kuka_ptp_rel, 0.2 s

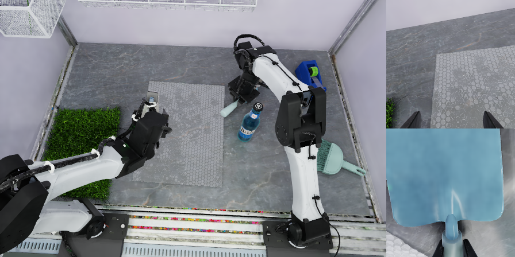R joints 18 143 124 -70 -6 63, 456 -142 21, -2 11 -99, -71 -70 -6, 19. L joints -40 81 33 15 -38 -12, 341 151 129, 89 4 -44, -3 -99 -16, 60. Camera -32 6 790, 43 2 -90, 5 -100 0

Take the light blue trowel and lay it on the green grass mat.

R: PTP_REL {A1 0.57, A2 -1.58, A3 1.41, A4 -0.87, A5 -0.84, A6 -2.15}
R: GRIP(0.0)
L: PTP_REL {A1 -3.73, A2 -0.70, A3 1.22, A4 -3.83, A5 -3.21, A6 -4.08}
L: GRIP(59.5)
